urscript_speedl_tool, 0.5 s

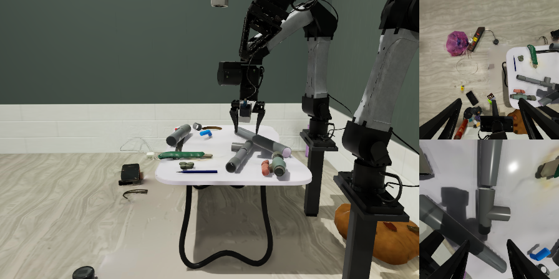R 120 249 1052, -3 100 -1, -98 -3 22, 63. L 69 4 660, -47 88 2, 7 1 100, 95. Camera 319, 0 26 97, 100 0 0

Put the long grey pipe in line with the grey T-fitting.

speedl(in_tool([-0.082, -0.056, -0.001, 0.06, 0.24, -1.01]), a=5) # right
rq_move(85) # right
speedl(in_tool([0.000, 0.000, 0.000, 0.00, 0.00, 0.00]), a=5) # left
rq_move(0) # left
